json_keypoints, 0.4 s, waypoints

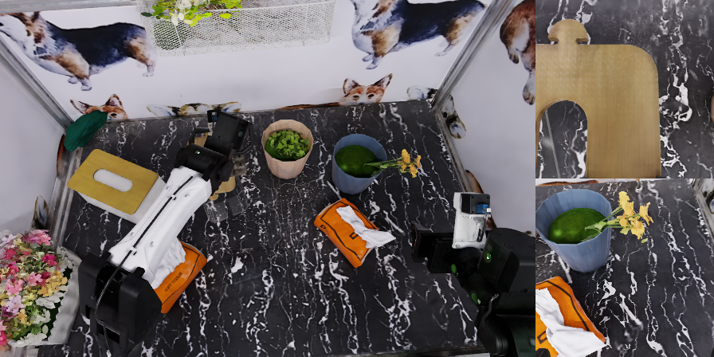R 265 -327 237, 81 -6 -59, -7 -100 0, 89. L 504 91 146, 56 5 -83, 8 -100 -1, 38. Camera 79 5 843, 47 -2 -88, -8 -100 -2
{"right": {"points": [168.0, -319.2, 307.8, 269.0, -272.3, 237.3, 261.0, -381.1, 237.7]}, "left": {"points": [436.4, 84.7, 245.1, 506.3, 62.4, 145.8, 501.5, 120.2, 146.4]}}

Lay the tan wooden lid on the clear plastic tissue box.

{"right": {"points": [167.6, -318.5, 307.2, 269.4, -272.1, 237.3, 260.7, -381.2, 238.0]}, "left": {"points": [424.7, 91.4, 236.8, 492.4, 86.8, 137.4, 491.0, 106.7, 137.5]}}
